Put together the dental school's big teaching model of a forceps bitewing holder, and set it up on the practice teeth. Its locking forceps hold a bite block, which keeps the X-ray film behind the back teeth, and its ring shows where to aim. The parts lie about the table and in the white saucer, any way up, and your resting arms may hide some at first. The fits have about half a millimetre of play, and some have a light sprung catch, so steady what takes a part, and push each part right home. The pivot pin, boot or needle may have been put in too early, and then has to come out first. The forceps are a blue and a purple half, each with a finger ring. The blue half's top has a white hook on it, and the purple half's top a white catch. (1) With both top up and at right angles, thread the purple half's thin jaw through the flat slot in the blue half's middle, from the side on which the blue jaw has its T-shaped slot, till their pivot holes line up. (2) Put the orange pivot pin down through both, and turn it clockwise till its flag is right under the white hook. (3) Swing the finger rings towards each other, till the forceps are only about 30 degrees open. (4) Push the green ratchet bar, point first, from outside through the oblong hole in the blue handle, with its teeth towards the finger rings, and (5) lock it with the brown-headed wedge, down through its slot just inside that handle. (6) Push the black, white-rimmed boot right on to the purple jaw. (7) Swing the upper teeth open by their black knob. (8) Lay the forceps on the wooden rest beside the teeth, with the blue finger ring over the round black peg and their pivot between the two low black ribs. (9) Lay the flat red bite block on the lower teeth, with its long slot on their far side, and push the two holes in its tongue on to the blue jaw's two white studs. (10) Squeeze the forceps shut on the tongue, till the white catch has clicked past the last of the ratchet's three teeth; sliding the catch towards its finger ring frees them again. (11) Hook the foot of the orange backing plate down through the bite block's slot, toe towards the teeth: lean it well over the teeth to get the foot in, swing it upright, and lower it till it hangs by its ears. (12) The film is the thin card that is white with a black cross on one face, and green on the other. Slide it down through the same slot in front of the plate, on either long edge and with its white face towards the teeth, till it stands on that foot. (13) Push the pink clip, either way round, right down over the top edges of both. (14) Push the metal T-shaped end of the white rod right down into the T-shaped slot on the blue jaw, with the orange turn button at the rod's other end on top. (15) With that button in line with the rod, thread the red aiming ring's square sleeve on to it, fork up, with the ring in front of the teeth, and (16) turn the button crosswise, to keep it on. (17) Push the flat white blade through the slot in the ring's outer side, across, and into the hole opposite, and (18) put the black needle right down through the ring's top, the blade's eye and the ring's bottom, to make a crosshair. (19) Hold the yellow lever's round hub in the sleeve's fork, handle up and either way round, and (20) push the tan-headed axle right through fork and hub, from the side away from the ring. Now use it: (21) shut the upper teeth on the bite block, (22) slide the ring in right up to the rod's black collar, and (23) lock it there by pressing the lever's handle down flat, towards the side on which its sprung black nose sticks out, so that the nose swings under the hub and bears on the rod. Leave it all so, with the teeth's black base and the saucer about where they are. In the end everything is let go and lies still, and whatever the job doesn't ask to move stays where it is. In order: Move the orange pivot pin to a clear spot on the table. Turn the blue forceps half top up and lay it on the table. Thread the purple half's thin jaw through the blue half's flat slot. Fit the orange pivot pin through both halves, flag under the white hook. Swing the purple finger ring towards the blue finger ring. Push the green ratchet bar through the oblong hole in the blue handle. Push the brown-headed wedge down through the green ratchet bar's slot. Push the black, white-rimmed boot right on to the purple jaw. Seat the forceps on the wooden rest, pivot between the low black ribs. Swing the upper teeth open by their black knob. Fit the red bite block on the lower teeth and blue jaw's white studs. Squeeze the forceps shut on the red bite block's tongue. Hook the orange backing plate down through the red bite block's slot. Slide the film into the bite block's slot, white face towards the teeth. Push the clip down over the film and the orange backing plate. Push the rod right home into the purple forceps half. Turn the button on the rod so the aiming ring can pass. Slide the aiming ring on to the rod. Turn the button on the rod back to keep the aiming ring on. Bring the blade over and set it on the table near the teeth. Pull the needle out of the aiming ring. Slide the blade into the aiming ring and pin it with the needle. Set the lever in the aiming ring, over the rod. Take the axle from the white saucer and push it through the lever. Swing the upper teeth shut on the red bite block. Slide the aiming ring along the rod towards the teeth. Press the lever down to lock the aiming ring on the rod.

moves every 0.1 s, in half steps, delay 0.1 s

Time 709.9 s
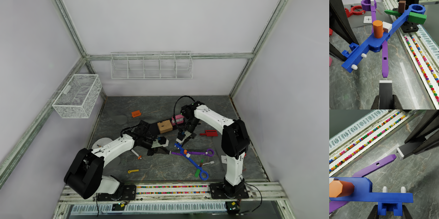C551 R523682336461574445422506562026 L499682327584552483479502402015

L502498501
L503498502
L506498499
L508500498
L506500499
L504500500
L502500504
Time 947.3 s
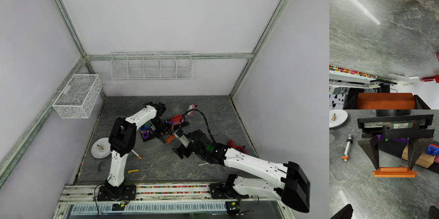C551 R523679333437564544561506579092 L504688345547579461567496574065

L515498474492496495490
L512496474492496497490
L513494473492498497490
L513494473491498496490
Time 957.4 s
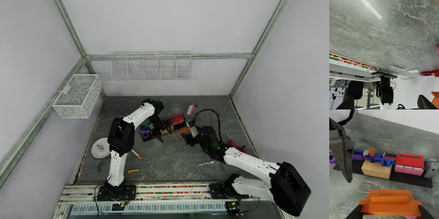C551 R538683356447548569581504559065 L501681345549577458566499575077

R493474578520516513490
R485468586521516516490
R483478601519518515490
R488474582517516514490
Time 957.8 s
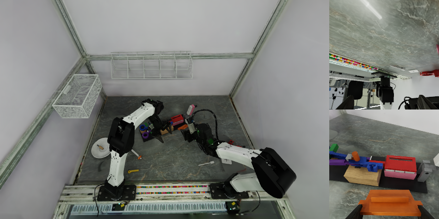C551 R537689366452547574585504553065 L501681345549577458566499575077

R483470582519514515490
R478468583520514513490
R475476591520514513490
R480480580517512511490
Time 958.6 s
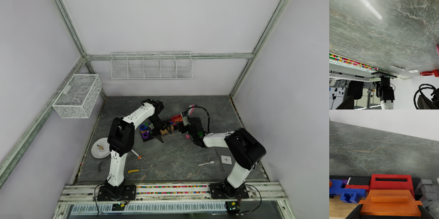C551 R532695383457542580589504546065 L501681345549577458566499575077

R487480535512504508490
R491476530510504506490
R490480527510504506490
R490484527508504505490
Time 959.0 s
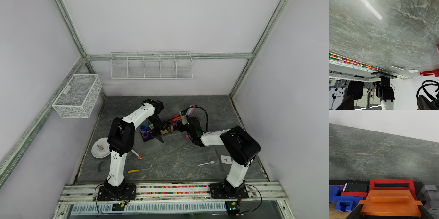C551 R531695386457541581589504545065 L501681345549577458566499575077

R489488528508504505490
R490492527506502506490
R493490522506502506490
R495490516504502505490
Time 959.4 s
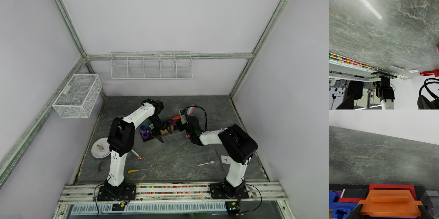C551 R529696388458539582589504545065 L501681345549577458566499575077

R496490514
R496490514
R496490514
R497490512
R498490511
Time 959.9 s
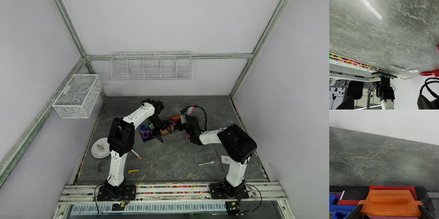C551 R529696388457539582589504545065 L501681345549577458566499575077

R500490507
R500490507
R500490504
R500492504
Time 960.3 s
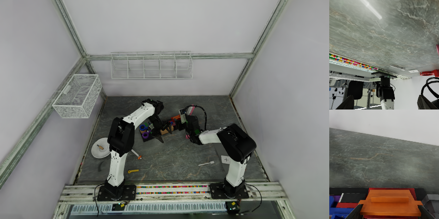C551 R529695389458538582590505544065 L501681345549577458566499575077

R499494502
hold
hold
hold
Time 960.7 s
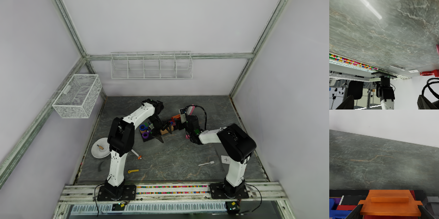C551 R529695390457537583590505544065 L501681345549577458566499575077

hold
R503506499
R504510500499502497490
R504512500
R504512500
R503510499
R503506499
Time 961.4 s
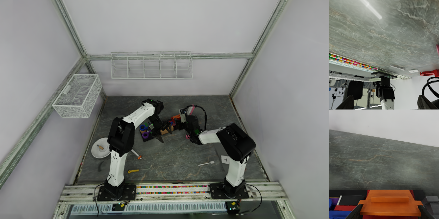C551 R529695390458537583590505543065 L501681345549577458566499575077

R503506499
R503506499
R501506498
R501504498
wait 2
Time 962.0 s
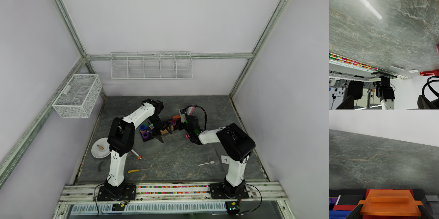C551 R529696390459538583590504543065 L501681345549577458566499575077

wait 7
R502508497497500498490
R500514496493498496490
R500518496492498495490
R499516497492498495490
R497510501493498496490
R496506502
R496504502
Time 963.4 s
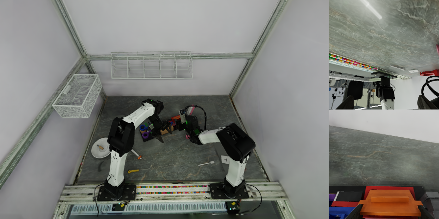C551 R530697389459540582590504543065 L501681345549577458566499575077

R497504501
R497504501
hold
hold
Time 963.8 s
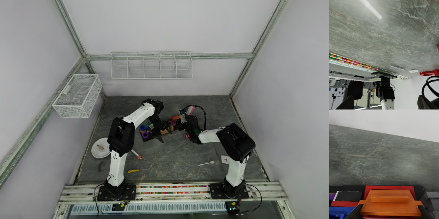C551 R530698390460542581590503543065 L501681345549577458566499575077

hold
hold
hold
hold
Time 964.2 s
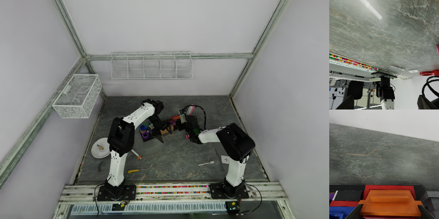C551 R530698390460542581590503543065 L501681345549577458566499575077

hold
R502508497492502497490
R504516493484502492490
R506524487476504489490
R510534480471504486490
R509526482469502485490
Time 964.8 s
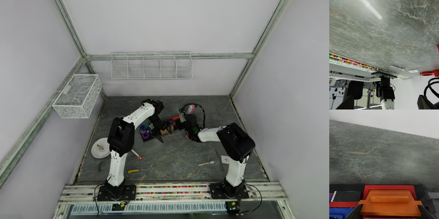C551 R529698391461547579590503543065 L501681345549577458566499575077

R507518481465502485490
R509518479461502482490
R511520479459502483490
R514518478459502483490
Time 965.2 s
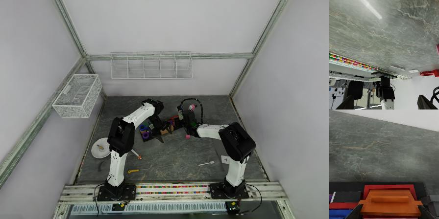C551 R528697392465559573591502542065 L501681345549577458566499575077

R513518480459502483490
R512520481459502483490
R510524480459502483490
R511528479459504483490
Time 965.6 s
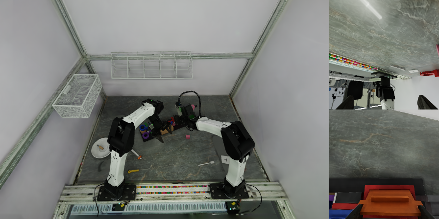C551 R528695393469571563591503542065 L501681345549577458566499575077

R512526477459504483490
R511522479459504483490
R513520480459502483490
R515522476459502483490
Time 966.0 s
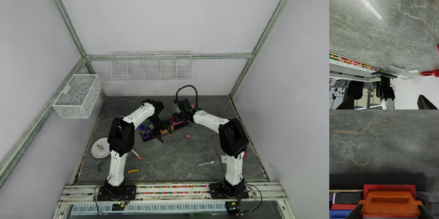C551 R527694395475582552591503541065 L501681345549577458566499575077

R516524472456502484490
R516524472457502482490
R515522474457504482490
R520526461452504479490
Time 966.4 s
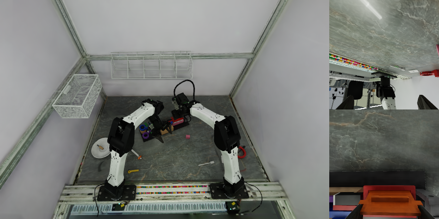C551 R526694396480590539591503540065 L501681345549577458566499575077

R528528449447504475490
R524526456458504480490
R520522465468502487490
R513516475478502490490
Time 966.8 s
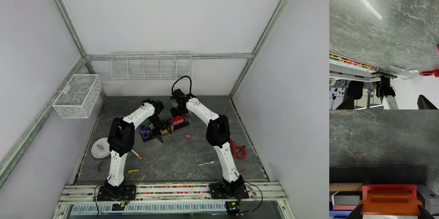C551 R526695397485595527592503540065 L501681345549577458566499575077

R509512482483502494490
R508512484485502493490
R506512487487502494490
R504510493491502496490
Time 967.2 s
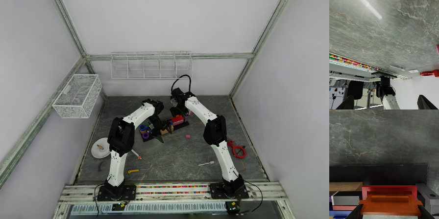C551 R526695398486596523592504539065 L501681345549577458566499575077

R502510497491502496490
R505510492491502496490
R506510490491502496490
R508510488493502496490
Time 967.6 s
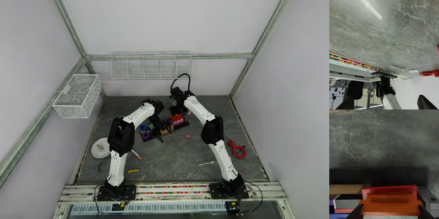C551 R525695399486596522592504539065 L501681345549577458566499575077

R508508488493502496490
R508510488493502496490
R508510488493502496490
R508510488495502497490
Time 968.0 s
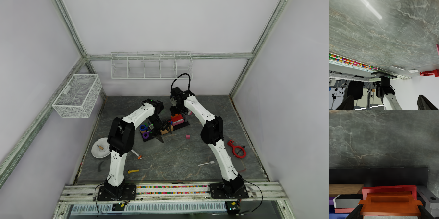C551 R525695399487597522592504539065 L501681345549577458566499575077

R505508492
R504506493
R502500497
hold
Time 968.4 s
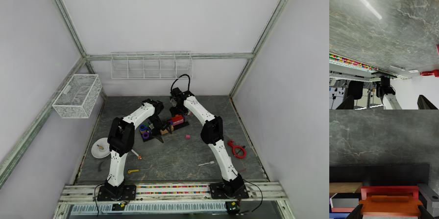C551 R526696398487597520592504539065 L501681345549577458566499575077

R502498497
R502494497
R502492497
R501488498
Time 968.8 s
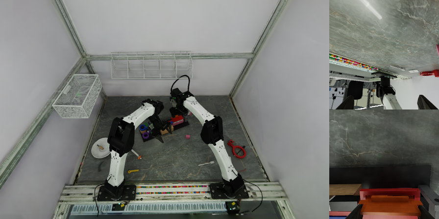C551 R526697398487597520592504538065 L501681345549577458566499575077

R501488498
R501488498
R501488498
R498490503503500502490
R495494508505498503490
R494498513508496505490
R494502513508496505490
R496508509505496503490
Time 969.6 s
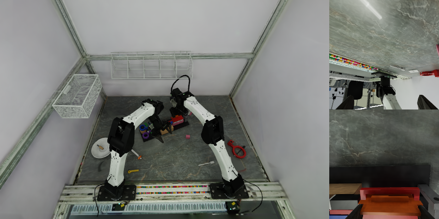C551 R526697398487597521592504538065 L501681345549577458566499575077

R497512508502498501490
R497514505
R497514505
R497514505
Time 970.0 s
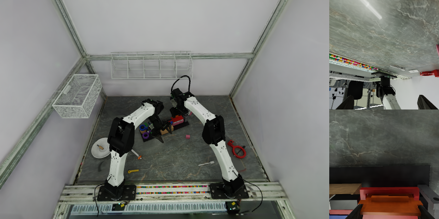C551 R526697398487597522592504539065 L501681345549577458566499575077

R497510505
R497508505
R498508506
R497508505
R497508505
R497508505
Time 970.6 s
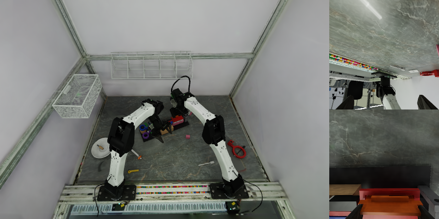C551 R526697398486597521592504539065 L501681345549577458566499575077

R497508505
R497508505
R498508503
R498506503
R498508503
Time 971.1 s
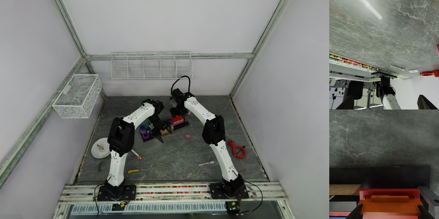C551 R526697398486597522592504539065 L501681345549577458566499575077

R499508502
R500506500
hold
hold
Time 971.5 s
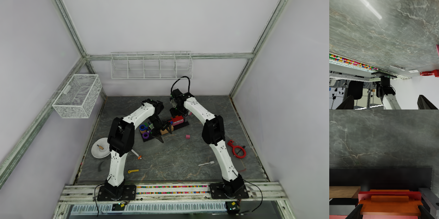C551 R526699398486597522592504539065 L501681345549577458566499575077

hold
R500498500500500500520
R500498500500500500520
R500498500500500500514
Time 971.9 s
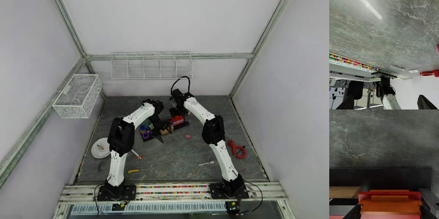C551 R526699399486597522592504539083 L501681345549577458566499575077

hold
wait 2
R503470492
R507440485
R508446484
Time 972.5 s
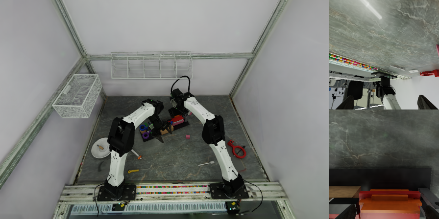C551 R526697399486596522592504539083 L501681345549577458566499575077

R508466484
R509490482495500497500
R507490485
R505488489
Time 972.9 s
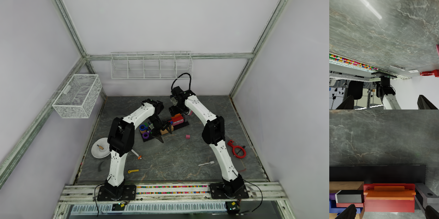C551 R526693398486597522592504539083 L501681345549577458566499575077

R504488491
R503488492
R502488494
R500486496
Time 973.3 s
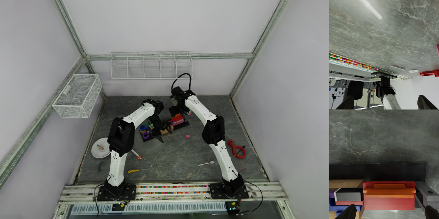C551 R527693397487597521592504539083 L501681345549577458566499575077

R499486497
R500488500
R499490502
R499496502
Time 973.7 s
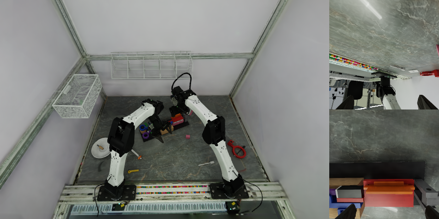C551 R527691397486597521592504539083 L501681345549577458566499575077

hold
hold
R524502485503508502500
R548506466506516502500
R548500469509518504500
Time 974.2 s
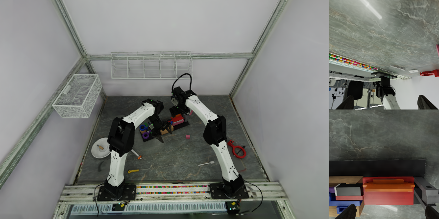C551 R531694391489598517592504538083 L501681345549577458566499575077

R540486485515518507500
R537494490511516505500
R549514467500514500500
R557522456493514496500
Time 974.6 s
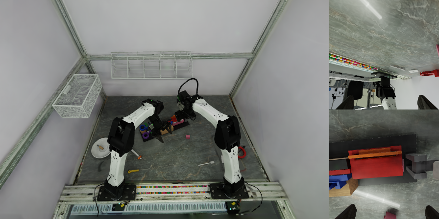C551 R538692384489597520595504532083 L501681345549577458566499575077

R562518452495514497500
R562514452497516498500
R563512450498516499500
R547510468501514498500
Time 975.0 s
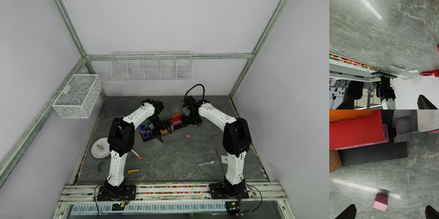C551 R548694373492598515597504525083 L501681345549577458566499575077

R543512470501512498500
R543516470498512499500
R553520458497514498500
R555518455495514497500
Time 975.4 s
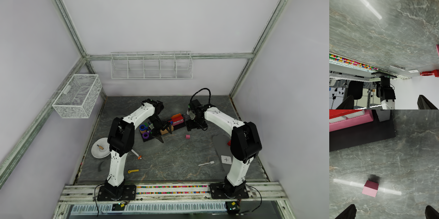C551 R556695366494599514598503520083 L501681345549577458566499575077

R557516451495514497500
R560518448494514498500
R564520444494514498500
R550518456494512498500
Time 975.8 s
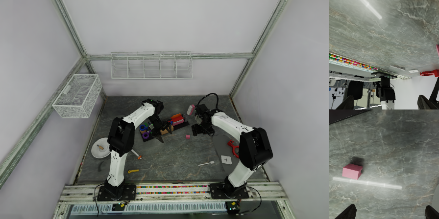C551 R565697356496599511599503513083 L501681345549577458566499575077

R547518456494510498500
R547520452493510500500
R560524439491512499500
R548518450493508500500
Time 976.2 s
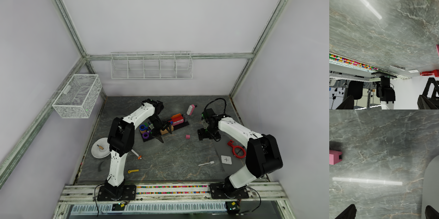C551 R574698348497599510600502506083 L501681345549577458566499575077

R547518452493508500500
R549520446490506501500
R558524435488508500500
R545520448490506501500
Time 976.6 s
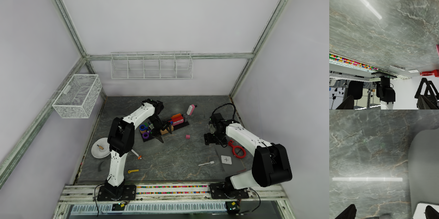C551 R583700340498600509600502499083 L501681345549577458566499575077

R545520445490506501500
R548522440487506501500
R556524431487508501500
R544518443487506501500
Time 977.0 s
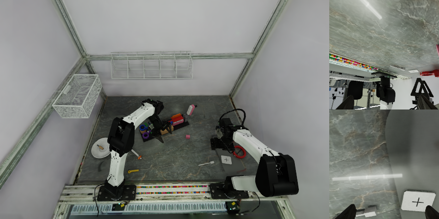C551 R592701332499600507600502492083 L501681345549577458566499575077

R535518449488502504500
R528518456488502504500
R526518455488502504500
R520516458488500504500
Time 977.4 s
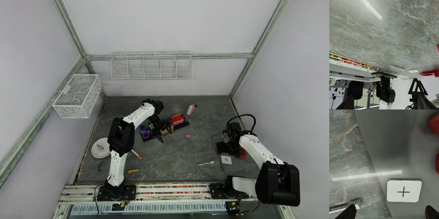C551 R598702326499600505599502487083 L501681345549577458566499575077

R515514465491498503500
R507514471491498503500
R505514474491498503500
R503514476490500505500
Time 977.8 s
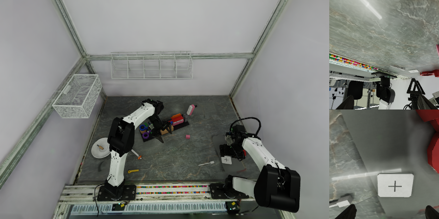C551 R600703323499600505599502486083 L501681345549577458566499575077

R507514474490502505500
R507514474490502505500
R507512474491502503500
R503512476491500503500
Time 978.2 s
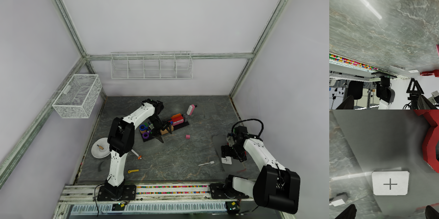C551 R603703322498600504599502484083 L501681345549577458566499575077

R499512480492500505500
R495512482492498505500
R494510484492498505500
R494510487492498505500
